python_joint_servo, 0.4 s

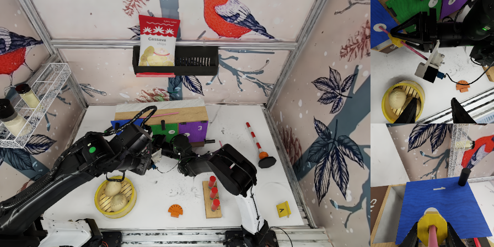R joints 44 121 62 61 -25 -83, 359 130 180, 38 93 2, 9 -7 99, 29. L joints -51 74 86 -75 -13 -23, 210 104 278, 44 -19 -88, -40 -92 -1, 41. Camera -116 -31 883, 63 -2 -77, -1 -100 2
right.servo_j([0.761, 2.104, 1.074, 1.069, -0.434, -1.452])
right.gripper.move(0.029)
left.servo_j([-0.894, 1.297, 1.506, -1.304, -0.220, -0.410])
left.gripper.move(0.041)

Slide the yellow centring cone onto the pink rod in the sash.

right.servo_j([0.764, 2.094, 1.061, 1.058, -0.406, -1.453])
right.gripper.move(0.050)
left.gripper.move(0.042)
